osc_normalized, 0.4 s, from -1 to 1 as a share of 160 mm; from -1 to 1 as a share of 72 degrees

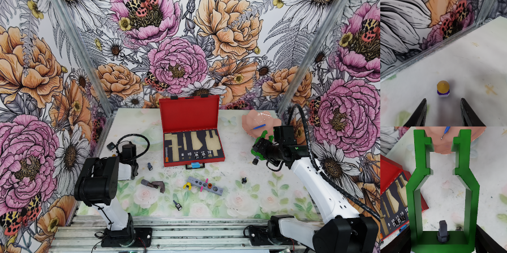R 306 -283 185, 57 8 -82, -44 -81 -39, 76. L 359 427 48, 56 66 -50, 76 -65 0, 43. Camera -137 54 881, 65 -1 -76, -1 -100 1

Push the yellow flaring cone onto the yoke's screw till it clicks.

[0.000, 0.000, 0.000, 0.000, 0.000, 0.000, 0.25, 0.063, 0.072, -0.114, -0.002, 0.004, 0.037, 0.06]
